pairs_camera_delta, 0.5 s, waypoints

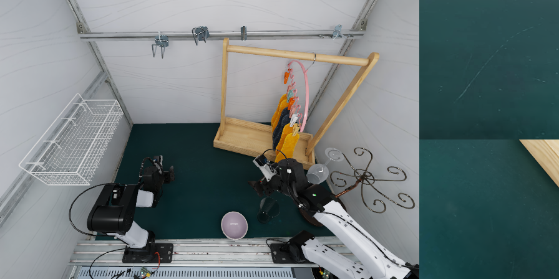R 201 151 741, -45 -7 89, 75 -57 33, 91. L -244 155 946, 2 -37 93, 100 -2 -3, 91. Camera 866, -1 -66 -75

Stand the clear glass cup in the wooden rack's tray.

R: position x=+71 y=+112 z=-85 rotation rx=-16.1 ry=+8.6 rz=+3.7
